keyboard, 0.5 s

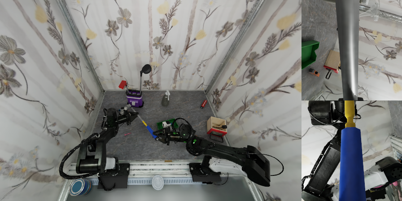R 33 646 260, -99 8 13, 4 96 -28, 24. L -94 702 437, 87 16 47, 3 -96 28, 11. Camera 897, 1 78 63, 100 -1 0

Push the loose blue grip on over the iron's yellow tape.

R> a2 f1 w2 x24 L> w1 x11
